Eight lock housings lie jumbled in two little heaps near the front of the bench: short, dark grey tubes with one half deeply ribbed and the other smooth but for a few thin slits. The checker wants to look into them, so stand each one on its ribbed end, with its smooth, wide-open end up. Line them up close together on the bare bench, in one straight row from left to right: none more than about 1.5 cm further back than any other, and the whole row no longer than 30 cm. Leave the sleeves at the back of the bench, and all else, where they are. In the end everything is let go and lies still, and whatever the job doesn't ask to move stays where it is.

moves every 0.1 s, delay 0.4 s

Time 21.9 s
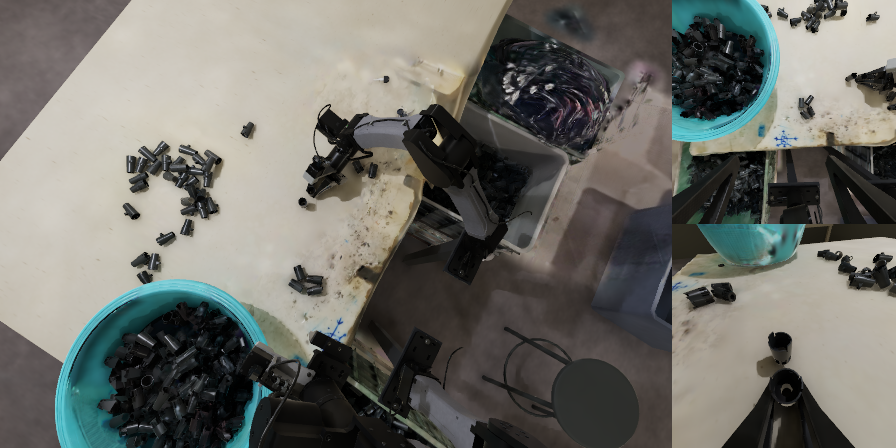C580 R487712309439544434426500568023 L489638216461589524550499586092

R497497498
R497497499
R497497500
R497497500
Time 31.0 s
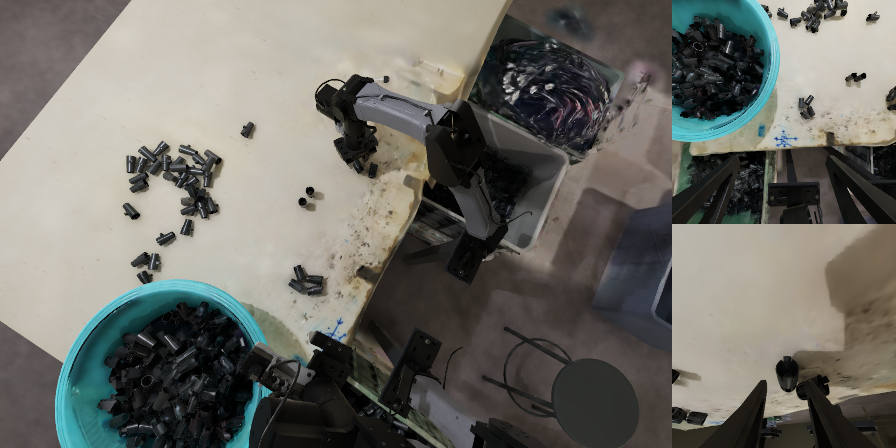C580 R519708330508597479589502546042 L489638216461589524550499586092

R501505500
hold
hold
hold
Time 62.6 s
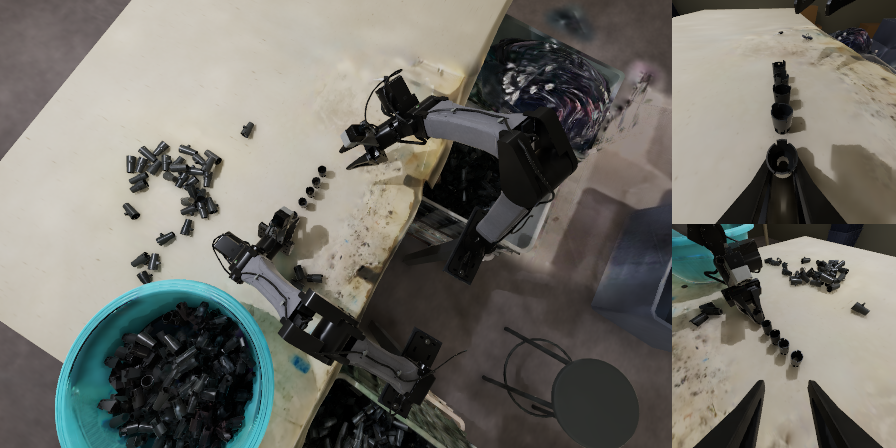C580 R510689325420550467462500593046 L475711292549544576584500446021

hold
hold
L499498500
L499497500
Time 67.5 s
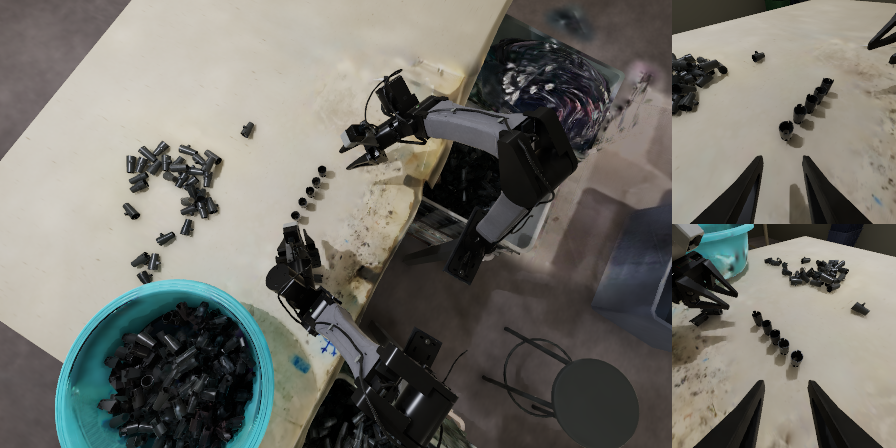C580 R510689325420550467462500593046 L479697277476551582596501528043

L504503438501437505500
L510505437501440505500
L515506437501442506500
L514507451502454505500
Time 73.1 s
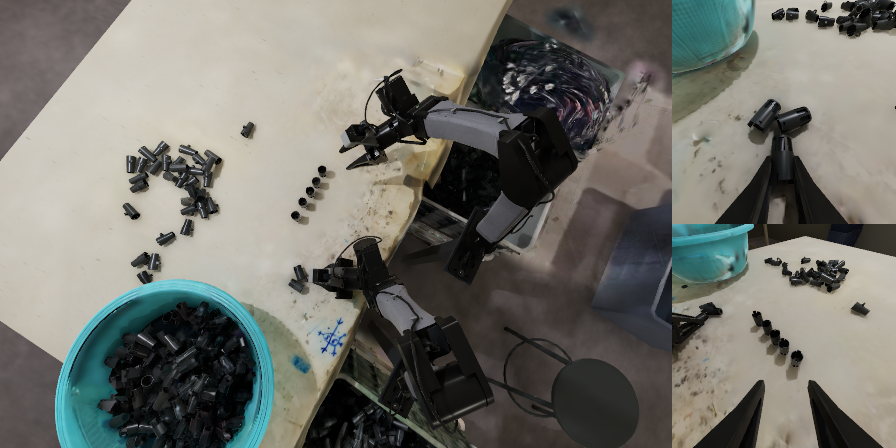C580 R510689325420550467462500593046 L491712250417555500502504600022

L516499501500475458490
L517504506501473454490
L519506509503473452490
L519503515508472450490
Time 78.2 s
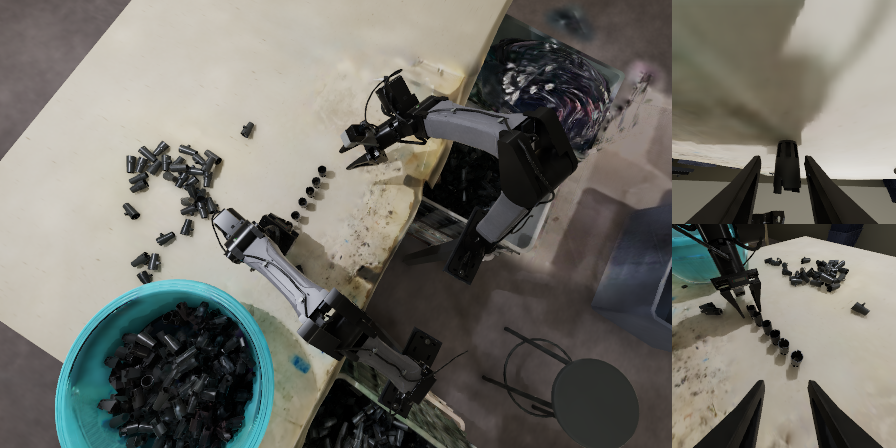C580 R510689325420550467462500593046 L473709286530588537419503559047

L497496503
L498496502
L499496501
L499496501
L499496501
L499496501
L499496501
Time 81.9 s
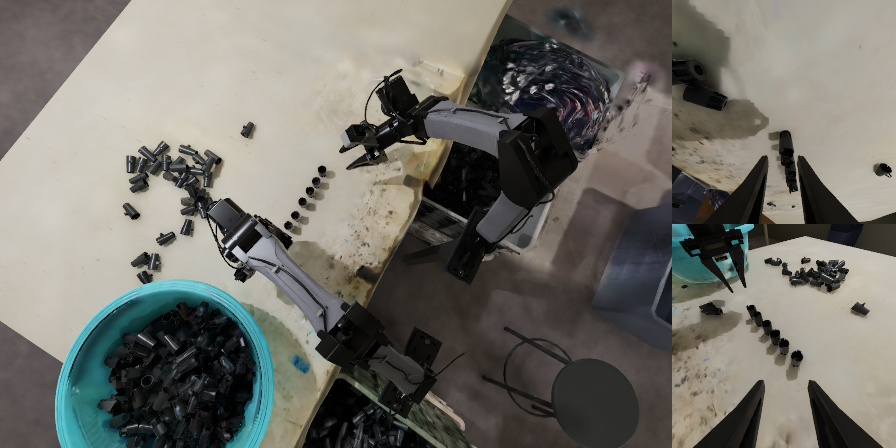C580 R510688325420550467462500593046 L468694275502599511420495559032

L486498489485536534500
L486495495489537533500
L488493497493537532500
L489492500495536531500
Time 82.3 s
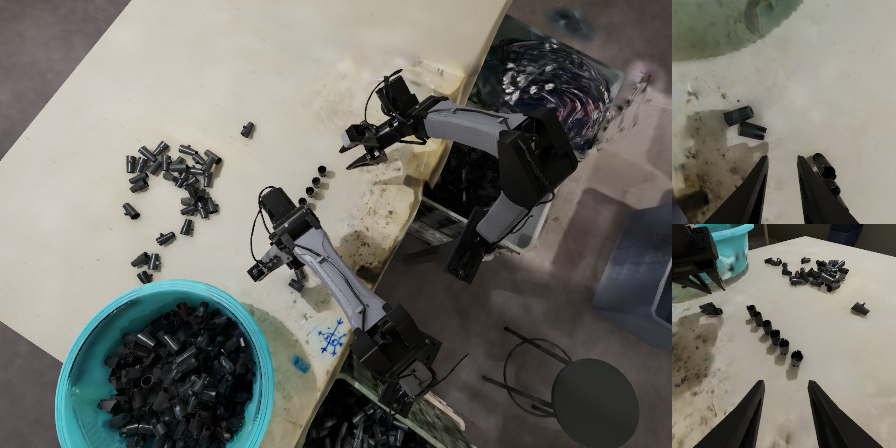C580 R510688325420550467462500593046 L474695264469593481439496579032

L490491502498536530500
L492489504500536530500
L495487505502537529500
L497485506504537528500
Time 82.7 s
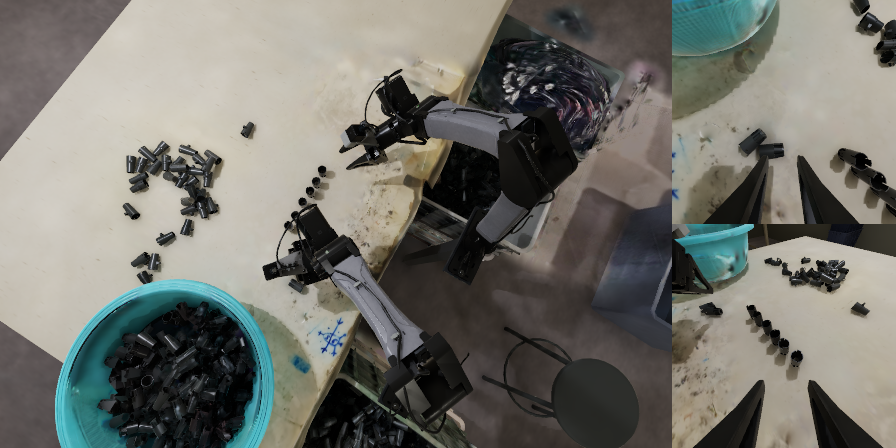C580 R510688325420550467462500593046 L477695257442580489474495596032

L499487504506538526500
L501490500506537524500
L502498493504531518500
L503502491503525513500
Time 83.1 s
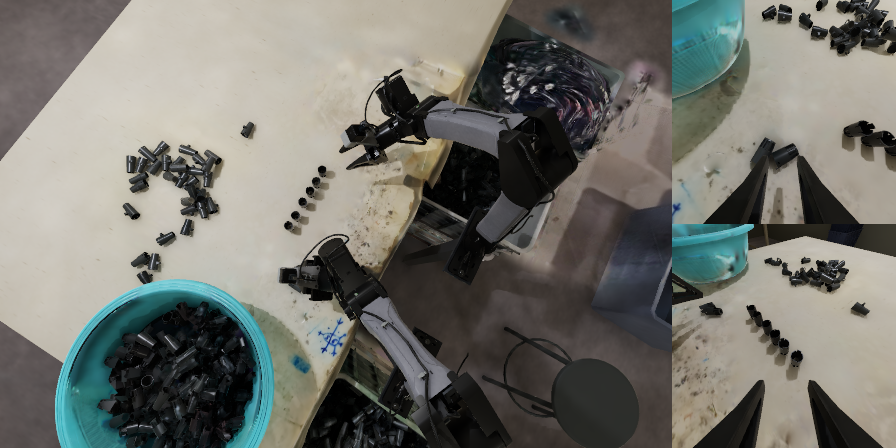C580 R510688325420550467462500593046 L481696252426567511512496599032

L501504489502515508500
L500508486500506504500
L498504492501503504500
L497500496502502504500
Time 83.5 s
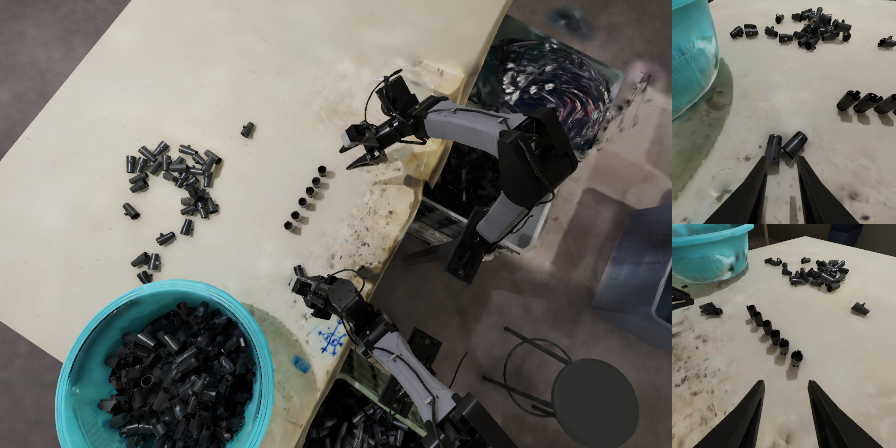C580 R510688325420550467462500593046 L483700246426558535541498591032

L497498499503501504500
L498499499503501504500
L498499499503501504500
L498499499503501504500
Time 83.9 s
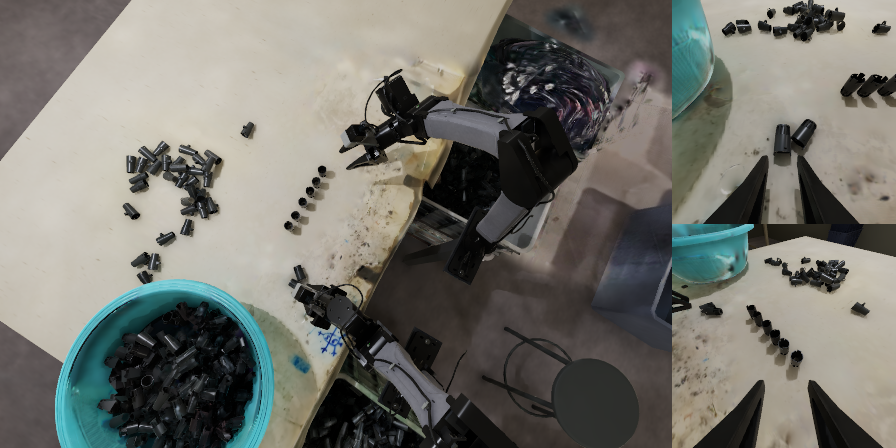C580 R510688325420550467462500593046 L484703242428558539548500588032

L497498500502500504500
L496496502502500504500
L496497502502500503500
L498499501
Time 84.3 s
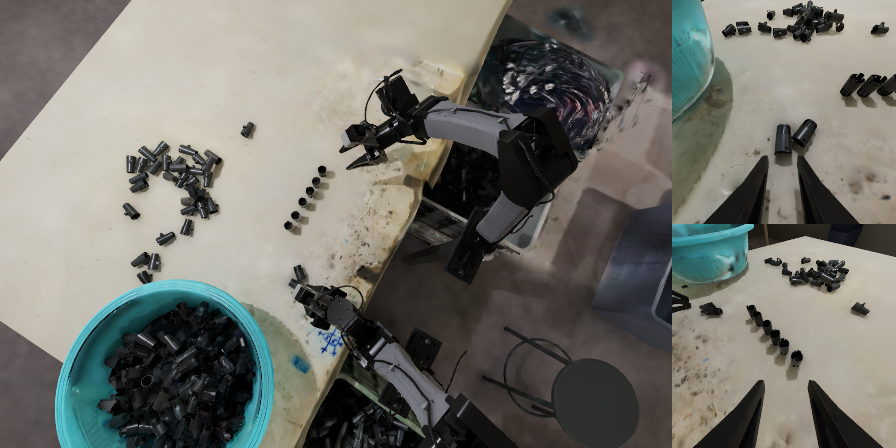C580 R510688325420550467462500593046 L484703241428557539548500588032

hold
hold
hold
hold
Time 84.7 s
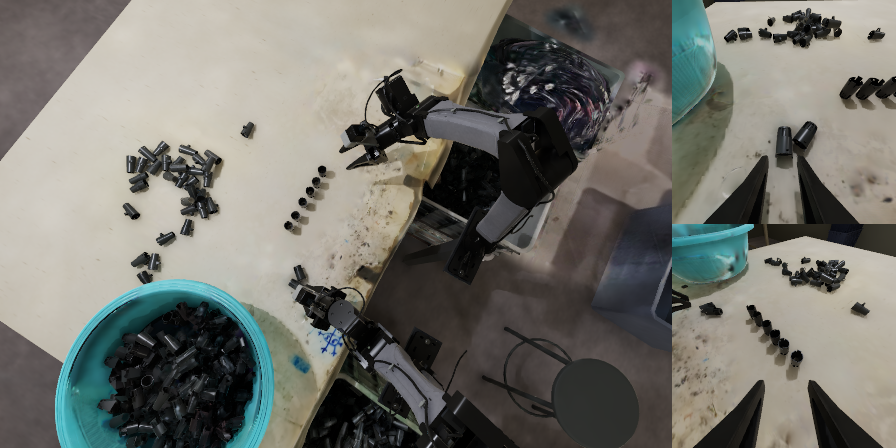C580 R510688325420550467462500593046 L484703241426554540548500588032

hold
L496501503500501500500
L491500507501502501500
L485501510501503501500
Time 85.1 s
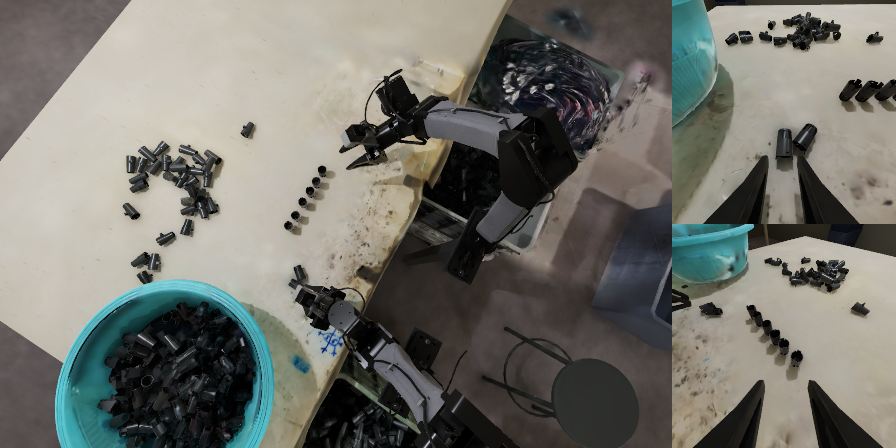C580 R510688325420550467462500593046 L483702241426553541548500588032

L481497514503503503500
L480494516504502505500
L481494516505502506500
L486499512505501505500
L488503510504501504500
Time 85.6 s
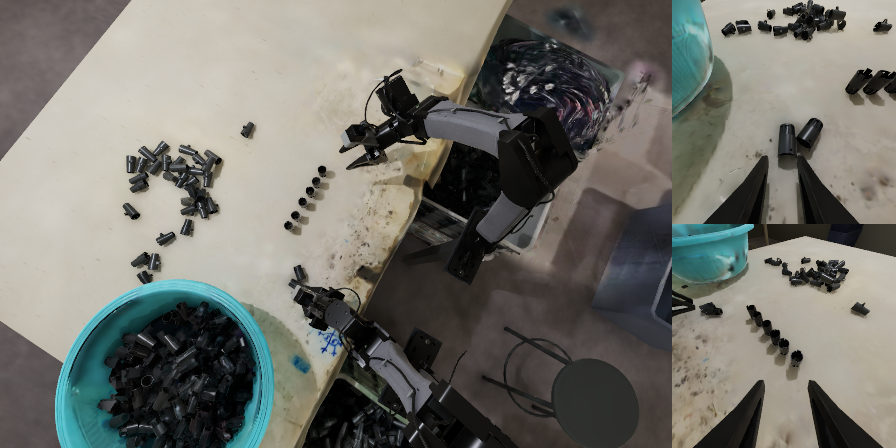C580 R510688325420550467462500593046 L482706241428557540549501587032

L491503508503501503500
L494503506502501502500
L494498506502500503500
L495495506502500502500
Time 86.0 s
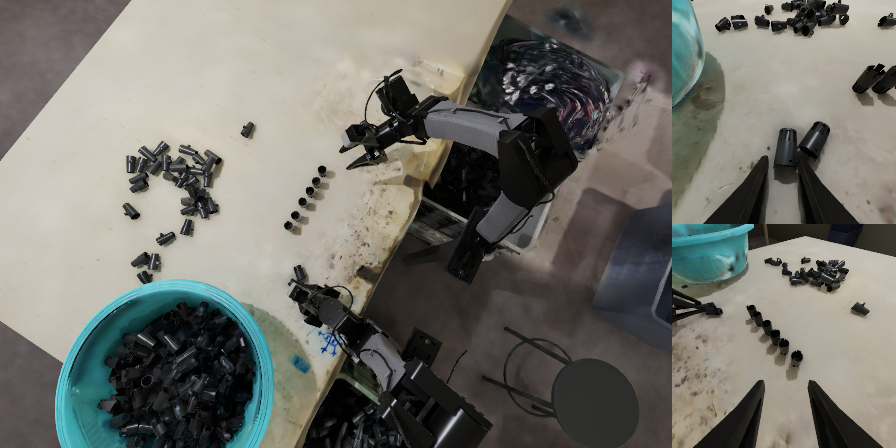C580 R510688325420550467462500593046 L480710242428556541550501587032

L496496505
L497496505
L497496505
L497496505
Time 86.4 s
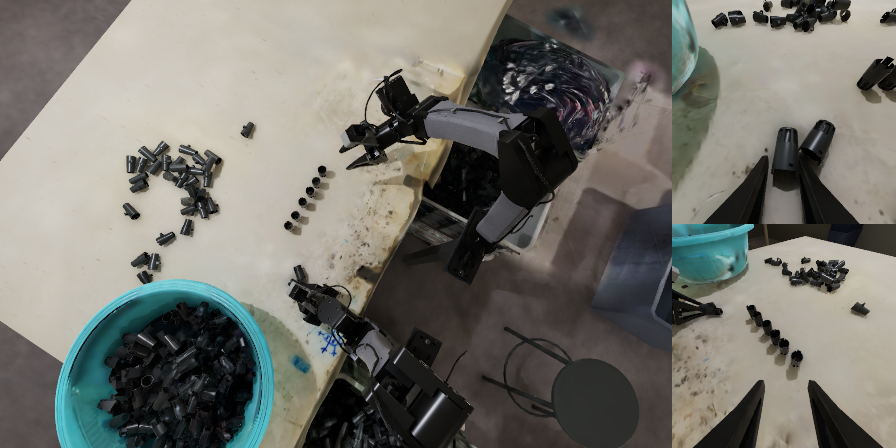C580 R510688325420550467462500593046 L479713243428556541550500587032

L496496504
L496496504
L497496503
L499498502
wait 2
L500500500500500500479
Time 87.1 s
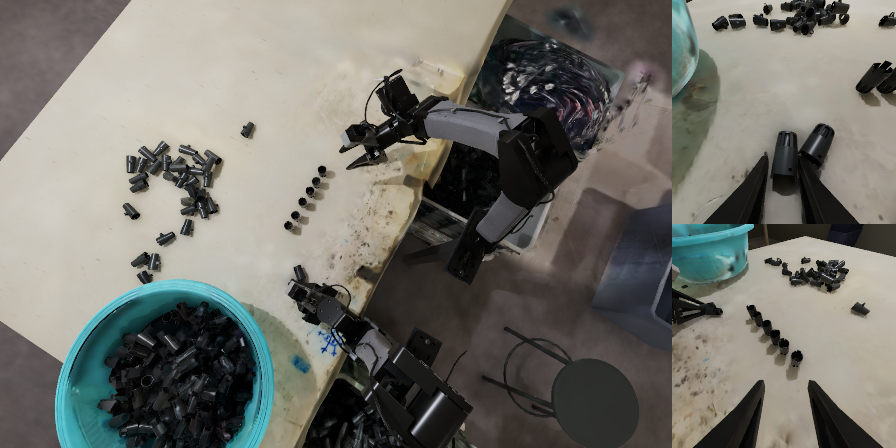C580 R510688325420550467462500593046 L478712243428555542550500587032

L500500500500500500479
L500500500500500500487
L500500500500500500488
L500500500499500500488
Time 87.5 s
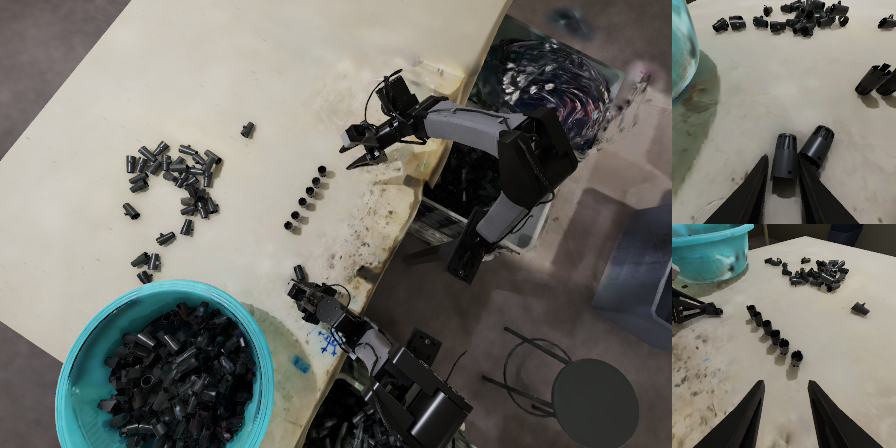C580 R510688325420550467462500593046 L478712244427554542550500587028

L501501499
L504501497497500497490
L507501494496500494490
L511496491493500490490
L515493489490500487490
L516495493487499481490
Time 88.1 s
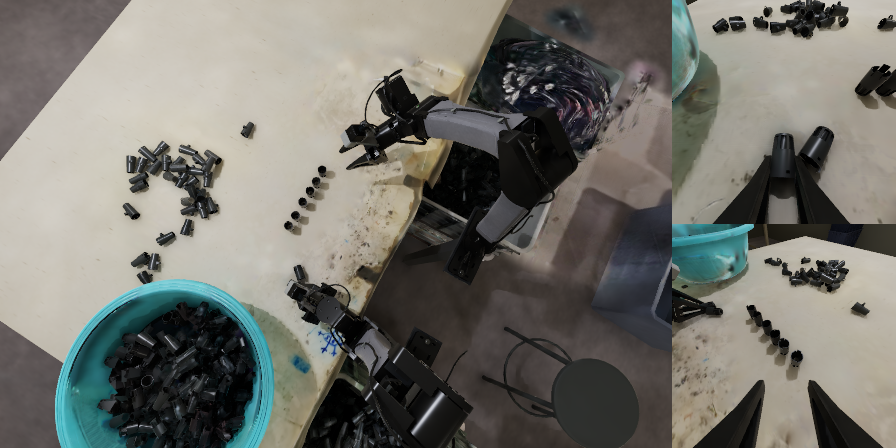C580 R510688325420550467462500593046 L478712244427554542550500587024

L517503495483499474490
L519509499480499468490
L522511500478499465490
L523510502478495463490
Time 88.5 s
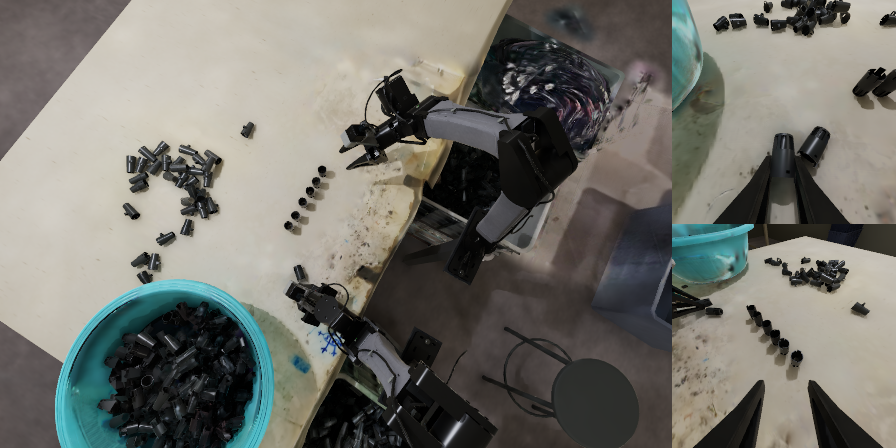C580 R510688325420550467462500593046 L478707243430559540550501587024

L523514500477491461490
L524516499478482460490
L525514497479473461490
L527512500482467462490
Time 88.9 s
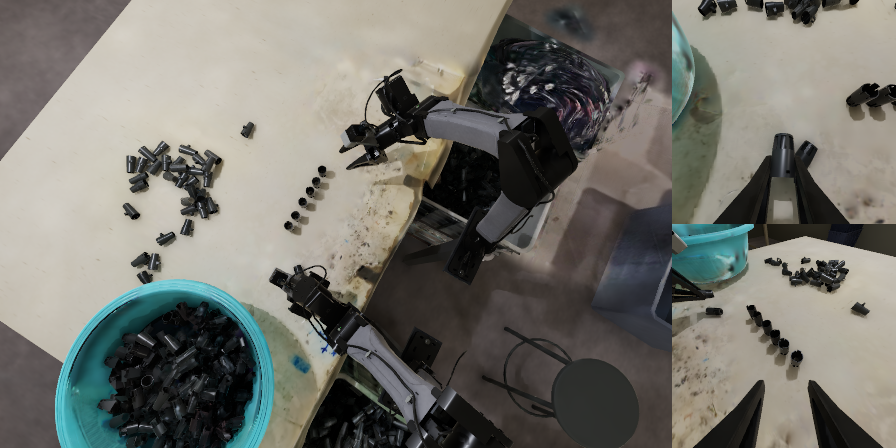C580 R510688325420550467462500593046 L475700249442575532549501587024

L528510500484463463490
L530510499486460462490
L531508500488458461490
L531507503492456458490
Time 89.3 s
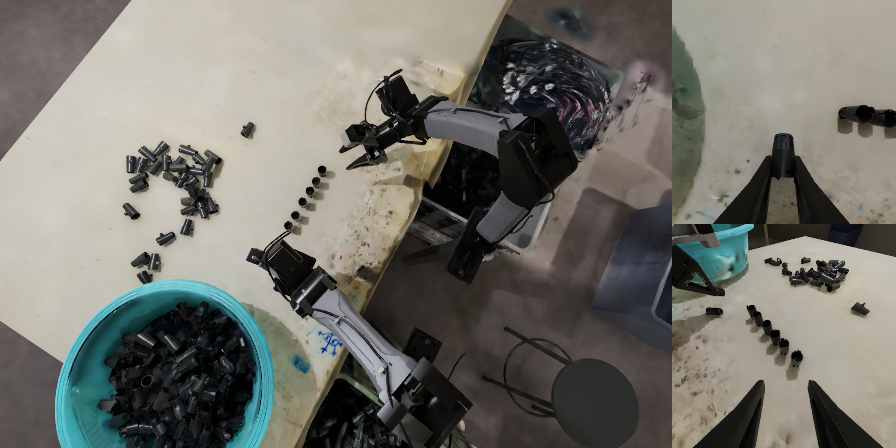C580 R510688325420550467462500593046 L472698258464592516535498594024

L531506505495454457490
L524506510502450455490
L517505514507446454490
L507507515513446458490
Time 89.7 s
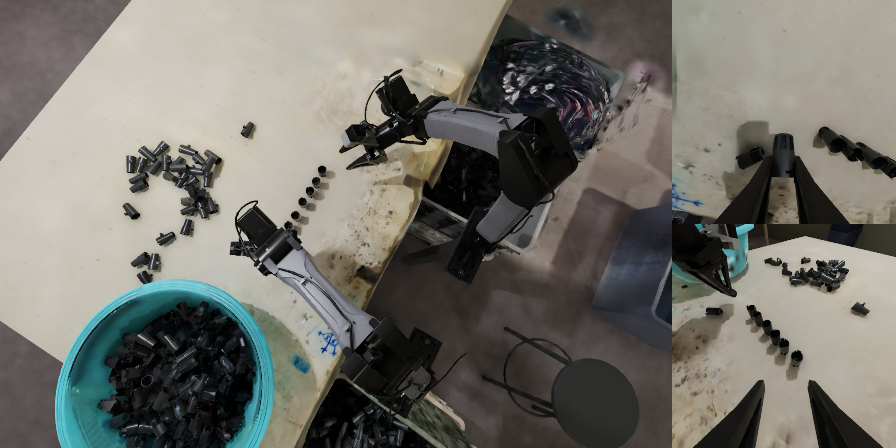C580 R510688325420550467462500593046 L470697268487599507500493600024

L500508518517448462490
L503511511513457470490
L502517508509466478490
L510521499502479484490
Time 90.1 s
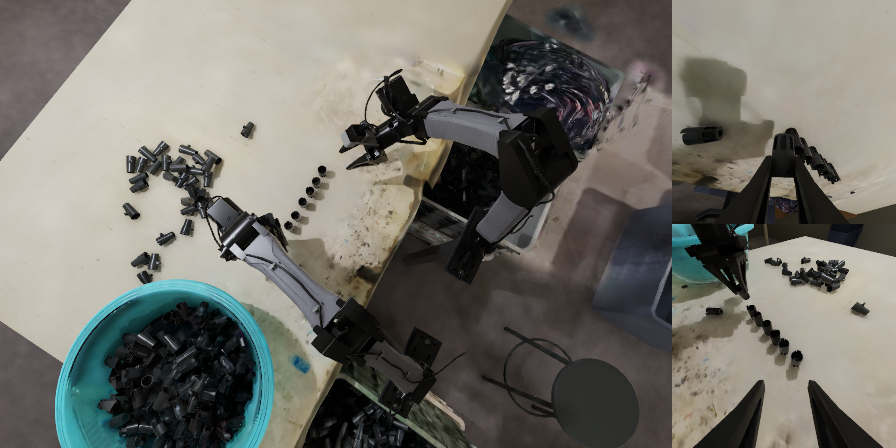C580 R510688325420550467462500593046 L467697279512597521454487588024

L512514496499489491490
L512505494498495494490
L514500491498498494490
L514498491497498494490
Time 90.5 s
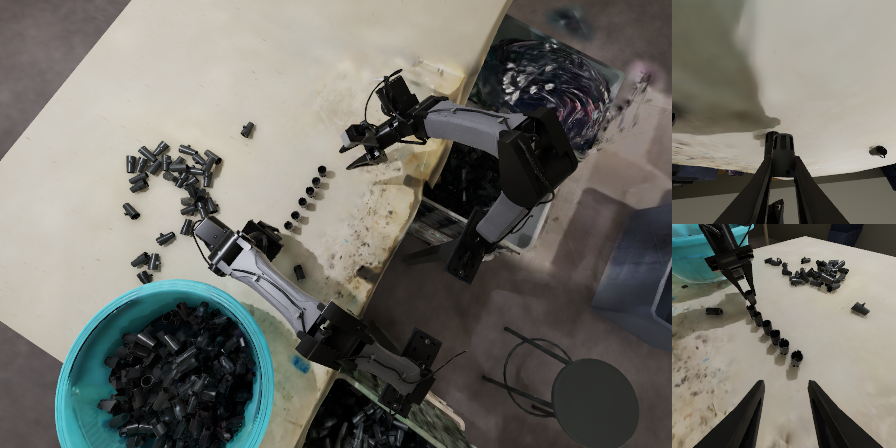C580 R510688325420550467462500593046 L464703281523589540420493560023

L514498491497499494490
L514498491497499494490
L514498491497499494490
L514498491497499494490
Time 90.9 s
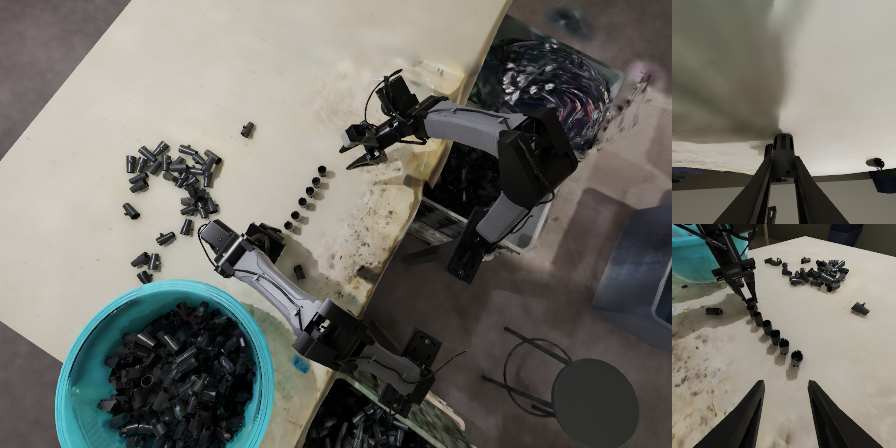C580 R510688325420550467462500593046 L465707282523588542417495555023

L514498491497499494490
L513498492497499494490
L511498493497499495490
L509498494497499496490
L508498495498500497490
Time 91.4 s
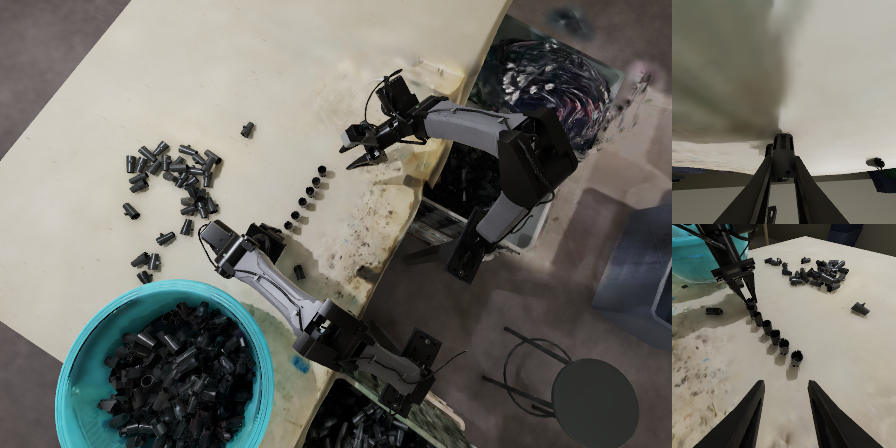C580 R510688325420550467462500593046 L465707281523588542417496555023

L505498496
L502498498
L500498500
L498498501
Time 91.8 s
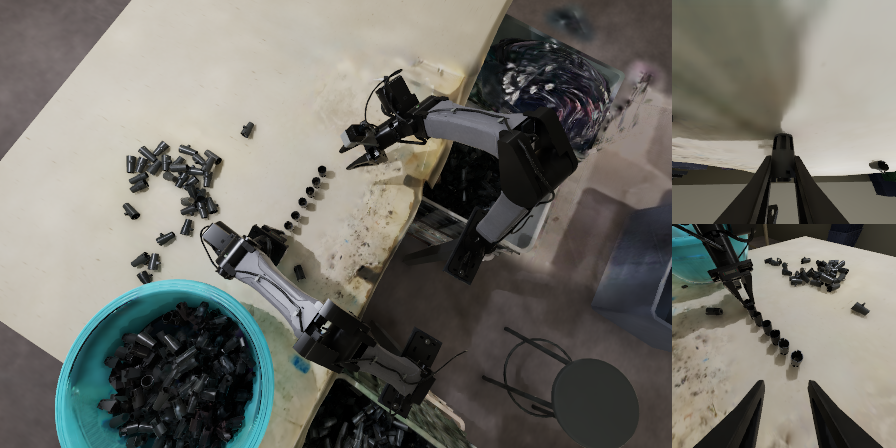C580 R510688325420550467462500593046 L467707280526588541416499554023

L498498501
L498498501
L498498501
L498499501
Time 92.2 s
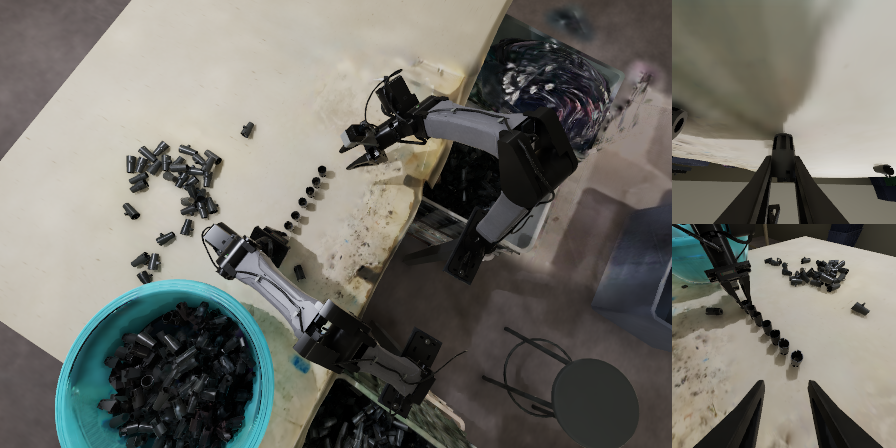C580 R510688325420550467462500593046 L469707279528588539416502554023

L498500501
L498501501
hold
hold
L498501501500500500525
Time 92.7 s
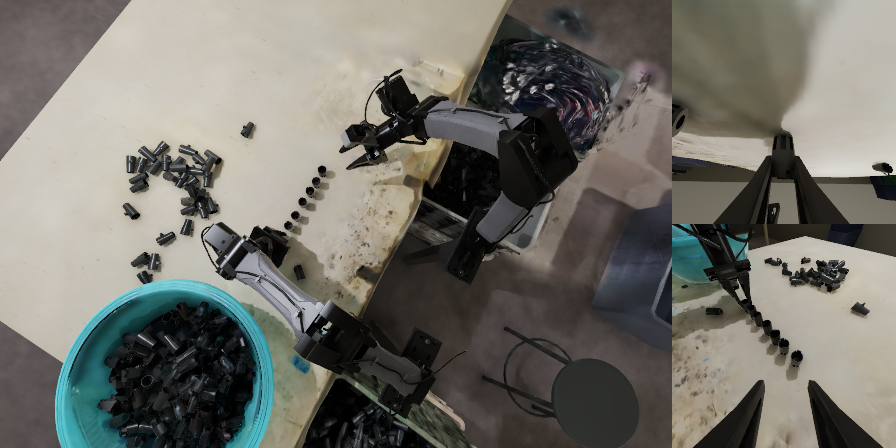C580 R510688325420550467462500593046 L469706279527588540416502554023

L498500501500500500525
L498501501500500500518
hold
hold
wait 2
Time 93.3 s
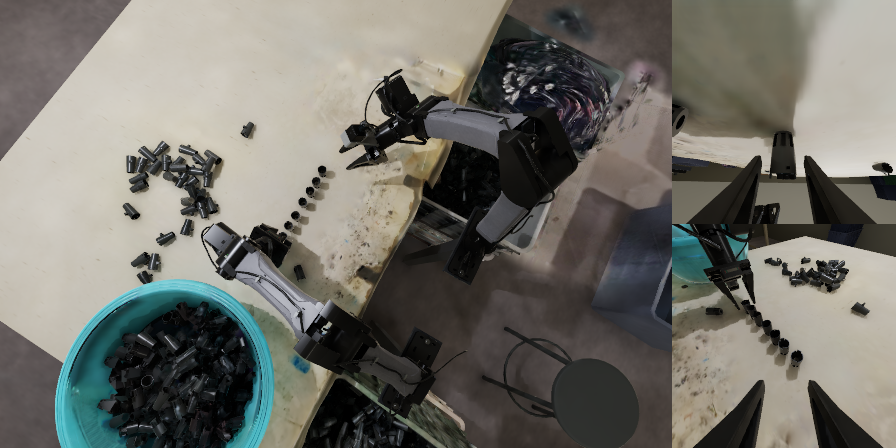C580 R510688325420550467462500593046 L469706279527588540416502554046

L501503499
L502504498
L502504498
L502504498
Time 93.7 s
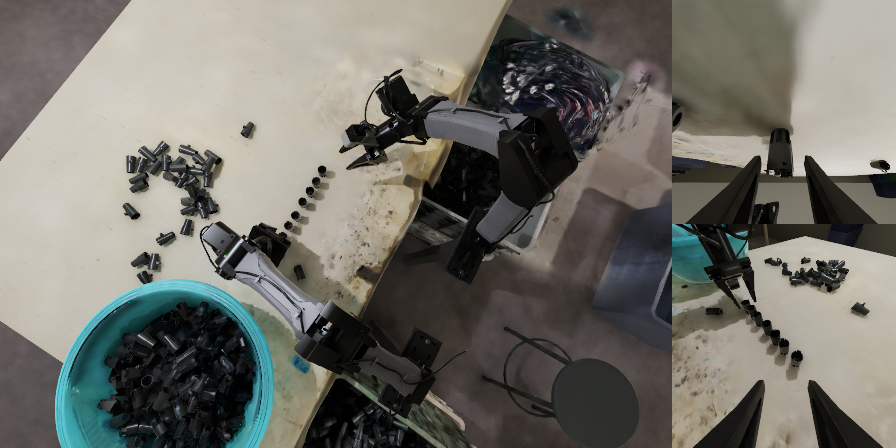C580 R510688325420550467462500593046 L468705280526588540416500554047

L502504499
L501504499
L501504499
L501504499
L501504499
L501504499
L501504499
L501504499
L501504499
L501504499
L501503499
L501503500
L500502500
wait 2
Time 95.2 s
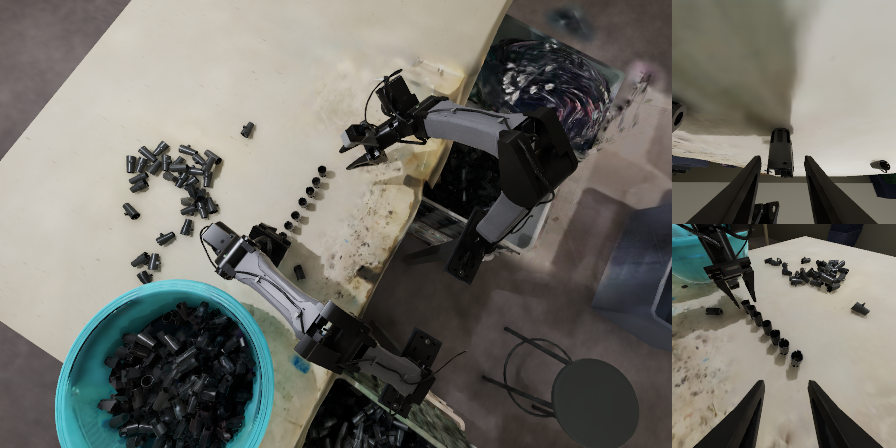C580 R510688325420550467462500593047 L468706280527588540416501554047

hold
hold
hold
L501495499
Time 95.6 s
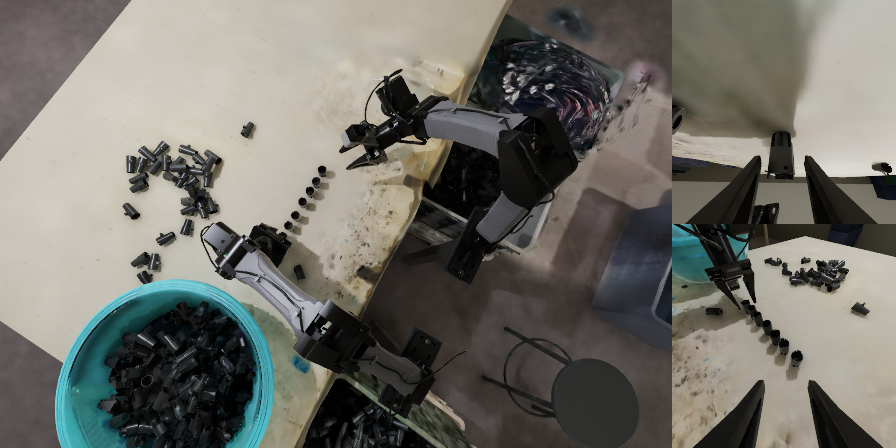C580 R510688325420550467462500593047 L468706279527588540416502554047

L502490498
L502482497499500500500
L501475496498500500500
L496470492493499505500
L490470487489498510500
L490476473475497519495
L491477461463497527495
L492470462458502537500
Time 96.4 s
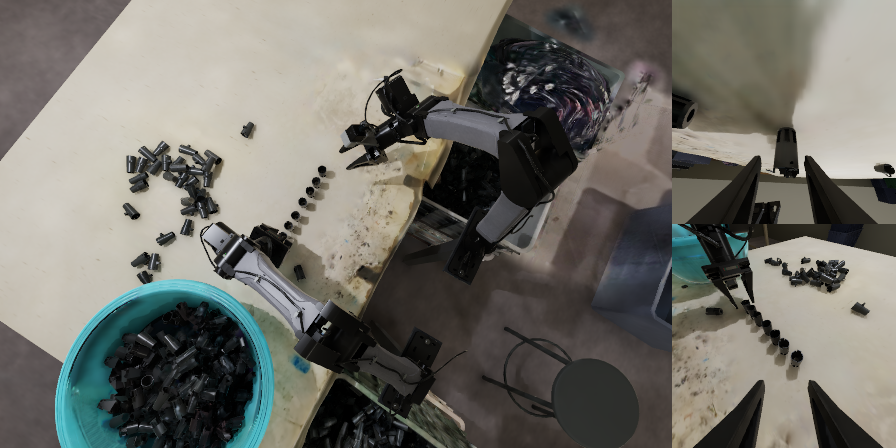C580 R510688325420550467462500593047 L469704279528588538416504554047

L493460468458508543500
L495460479466524544500
L492465487472537542500
L488470494481544540500
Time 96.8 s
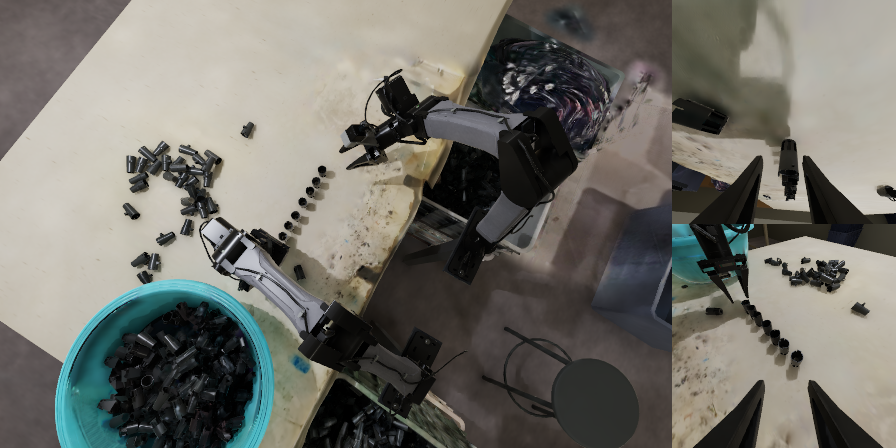C580 R510688325420550467462500593047 L466704271516598515415505553043

L482470504489548539500
L481465511497548537500
L480460519502549537500
L482458522506549537500
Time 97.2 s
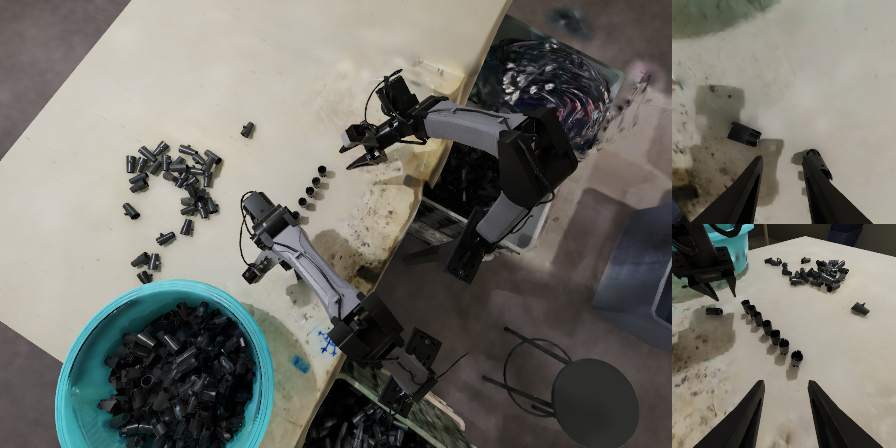C580 R510688325420550467462500593047 L472702264484597480432504574043

L485457524508550536500
L488455527511552536500
L491452531515555536500
L498452530518560535500
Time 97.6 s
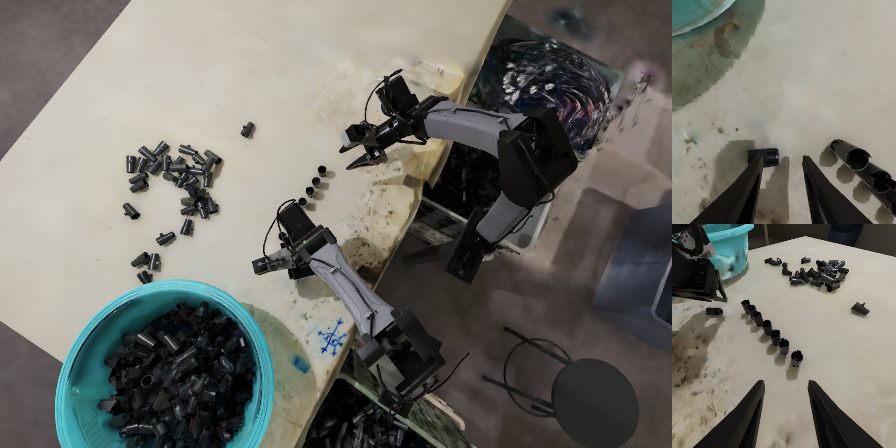C580 R510688325420550467462500593047 L475703259456589486475503597043

L502450527521564535500
L505455520522562532500
L510457517523561529500
L510462513523554525500
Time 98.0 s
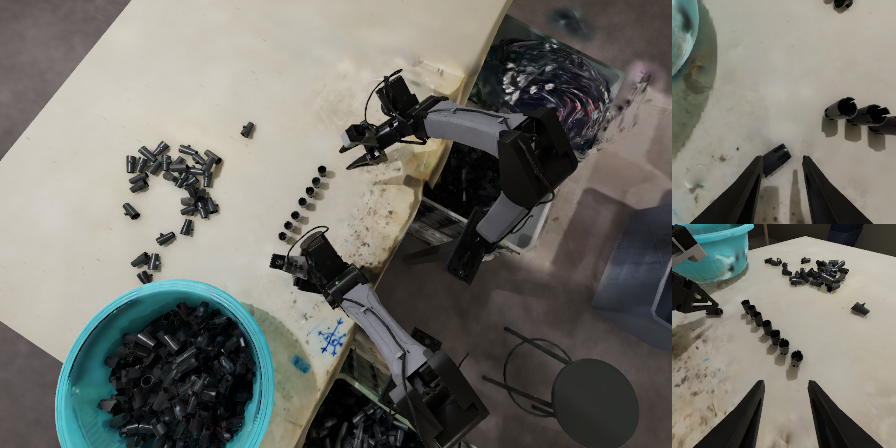C580 R510688325420550467462500593047 L479704257441580515526501596043

L510467508521549522500
L504470506518539519500
L500478503514531515500
L495485502509519512500
